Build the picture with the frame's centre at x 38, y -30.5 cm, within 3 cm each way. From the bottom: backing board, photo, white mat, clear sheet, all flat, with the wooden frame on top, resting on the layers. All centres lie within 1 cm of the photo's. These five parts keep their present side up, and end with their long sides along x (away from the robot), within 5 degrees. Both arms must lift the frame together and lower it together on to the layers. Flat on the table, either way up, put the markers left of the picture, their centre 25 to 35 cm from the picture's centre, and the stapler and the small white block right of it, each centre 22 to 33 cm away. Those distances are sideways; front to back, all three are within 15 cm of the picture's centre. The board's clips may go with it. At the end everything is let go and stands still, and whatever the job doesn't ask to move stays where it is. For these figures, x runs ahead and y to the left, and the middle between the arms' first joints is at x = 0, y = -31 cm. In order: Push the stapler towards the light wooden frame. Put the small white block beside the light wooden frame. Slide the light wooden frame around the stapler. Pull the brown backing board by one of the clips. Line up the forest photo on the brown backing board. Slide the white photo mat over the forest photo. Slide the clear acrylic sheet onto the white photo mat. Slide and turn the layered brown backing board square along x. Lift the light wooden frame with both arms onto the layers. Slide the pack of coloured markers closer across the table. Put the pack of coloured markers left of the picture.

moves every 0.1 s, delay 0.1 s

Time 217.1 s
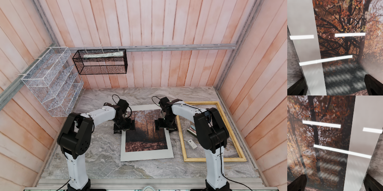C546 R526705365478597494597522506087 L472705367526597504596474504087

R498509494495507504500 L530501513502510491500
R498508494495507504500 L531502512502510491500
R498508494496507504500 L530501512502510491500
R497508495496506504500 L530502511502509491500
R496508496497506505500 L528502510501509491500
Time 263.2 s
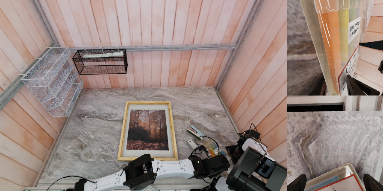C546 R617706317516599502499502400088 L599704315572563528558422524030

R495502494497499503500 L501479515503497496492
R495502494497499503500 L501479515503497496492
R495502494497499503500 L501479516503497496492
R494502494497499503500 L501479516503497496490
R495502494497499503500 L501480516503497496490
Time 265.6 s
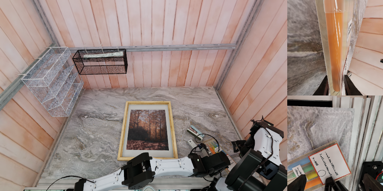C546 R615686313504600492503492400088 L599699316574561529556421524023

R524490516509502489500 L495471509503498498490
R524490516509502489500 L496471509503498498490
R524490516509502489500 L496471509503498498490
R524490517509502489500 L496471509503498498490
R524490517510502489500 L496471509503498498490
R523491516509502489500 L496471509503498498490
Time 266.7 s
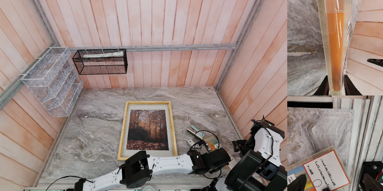C546 R615685313504600493502493400088 L597693318573561531556421524022

R522493515508501490500 L502494500
R521493515508501490500 L503493500
R521493515508501490500 L503491500
R520494514507501491500 L504490501501499497490
R519494513507501492500 L504490500501499497490
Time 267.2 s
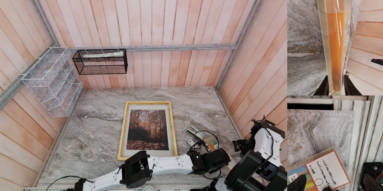C546 R616685314505600494502494400088 L597694318572562531557421524022

R518494513506501492500 L504490500501500497490
R517495513506501492500 L504490500501500497490
R517495513506500492500 L504489500501500497490
R517495512506500492500 L504489500501500497490
R517495512506500492500 L505489500501500497490
R517495513506501492500 L505489500501500496490
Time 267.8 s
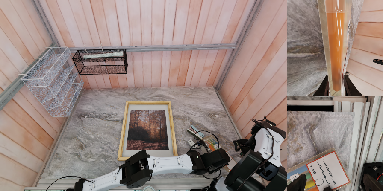C546 R616685314506600494502494400088 L597695318572562531557422524022

R517495513506501492500 L505488500501500496490
R517495512506501492500 L505488500501500496490
R517495512506501492500 L505488500501500496490
R517495513506501492500 L502481499501500496490
R516495512506501492500 L498474497501500496490
R517496512506501492500 L488459501501499496490
R517495513506501492500 L480448505501498496490
R517495512506501492500 L470445525501495495490
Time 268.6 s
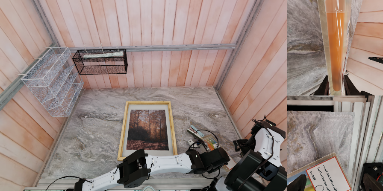C546 R616685314506600494502494400088 L593690318571563531558422524022

R516495512506501492500 L462449545501493495490
R516496512506501492500 L455462562501491497490
R516496512506501492500 L453472568501491497490
R516495512506501492500 L450484563501492498490
R516495512506501492500 L449491555501493497490
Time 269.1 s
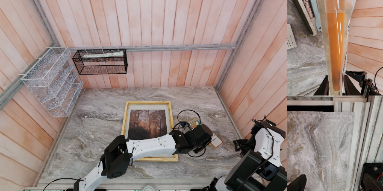C546 R616685314506600494502494400088 L574673340567562541554421531022

R516495512506501492500 L449492550501494496490
R516495512506501492500 L449490549502494494490
R516495512506501492500 L446487548502494493490
R515496511505501493500 L443486547503493493490
R513497509504501494500 L441487543503493494490
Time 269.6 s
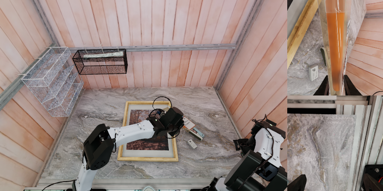C546 R617684315508600497502496400088 L546674363559564549550423540022

R509498506503501496500 L441488539504494494490
R506499503502500497500 L438490534504494494490
R505499502 L436491532504494495490
R505499502 L434491527504493495490
R504500502 L433490525504493495490
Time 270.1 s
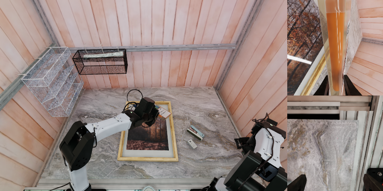C546 R619684317511599499501499400088 L518673378551564557543423547022

R504500502 L431491519504493496490
R504500502 L430492515504493496490
R504500502 L430494509504493496490
R504500501 L429495505504493497490
R504500501 L430497499504493497490
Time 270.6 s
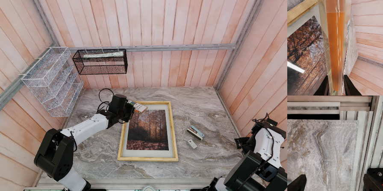C546 R619684317511599499501499400088 L479671386539563567532422554022

R504500501 L430498496504492498490
R503500501 L434509490504493498490
R503500501 L437518487503493498490
R503500501 L448532486503495498490
R503500501 L458539488504497498490
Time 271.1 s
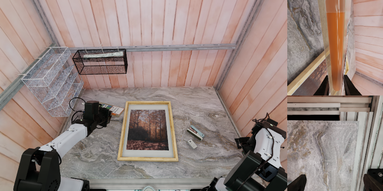C546 R620684317512599499501499400088 L444676380526562574521422559022

R503500501 L480542497505501498490
R502500501 L495541505507503498490
L505533513508505498490
L508530515508505498490
L508518515508504499490
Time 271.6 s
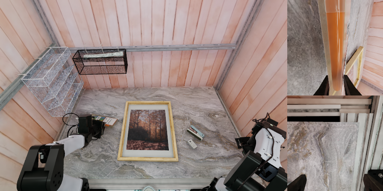C546 R620684317513599500501500400088 L434696375523565573517424562022

L507510514508504499490
L506508510505503499490
L505508507503503499490
L506509506502503499514
L506510505501503499500
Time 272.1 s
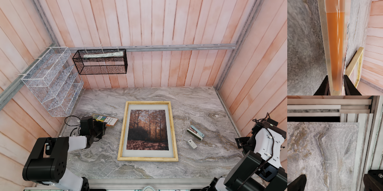C546 R620684317513599500501500400088 L435698378523560577518420557023

L507511504501503499516
L506512503500503499507
L506513502500502499521
L505513501499502499517
L504512495499502498511
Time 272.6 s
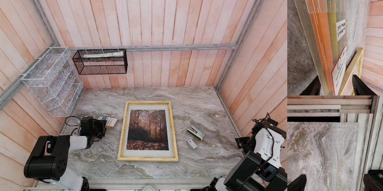C546 R620684317513599500501500400088 L435699378523559577518419556053

L501511489
L500510483500503499500
L498504481501503499500
L498501481502503499500
L499502480501503498500
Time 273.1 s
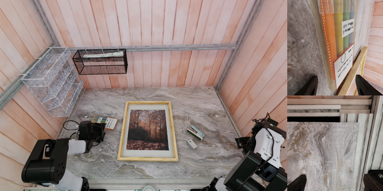C546 R620684317513599500501500400088 L433701372523560577518420557059

L500497480500503498500
L500491480499504498500
L501476480499504498500
L501467479497504498500
L503468479494504497500
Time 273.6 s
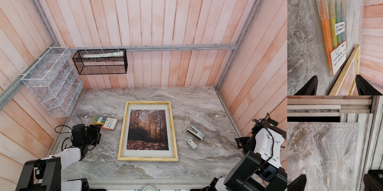C546 R620684317513599500501500400088 L430692365522555581518416552059

L503470483492504497500
L505485488491504497500
L506499491491504497500
L507509494492504497500
L506508498494503497500
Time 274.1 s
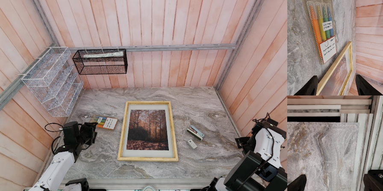C546 R620684317513599500501500400088 L429681360522556580519417553059

L505502502497503497500
L504500504498503497500
L504499505499503498500
L504498505500503498500
L504498506500503498500
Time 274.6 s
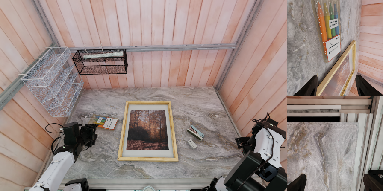C546 R620684317513599500501500400088 L429682358523559577518419556059

L505498506500503498500
L504498506500503498500
L504498506500503498500
L504498506500503498500
L504498506500503498500
L504498506500503498500
L504497506
L502496505
L501497503
L501498502
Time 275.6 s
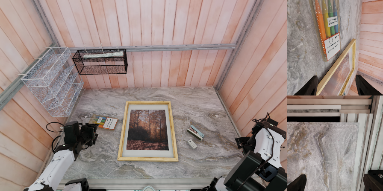C546 R620684317513599500501500400088 L430682359526559576518419556059

L501498502
L500499502
L500499502
L500499502
L500499502
L500498502
L500499502
L500498502
L500498502
L500498502
L500498502
L500498502
L500498502
L500498502
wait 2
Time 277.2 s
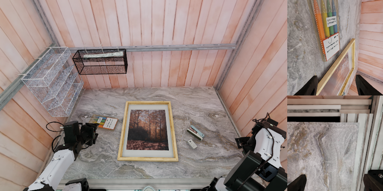C546 R620684317513599500501500400088 L430682360526559577518419556059

hold
hold
hold
hold
hold
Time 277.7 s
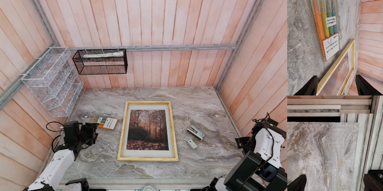C546 R620684317513599500501500400088 L430682360526559577518419556059

done
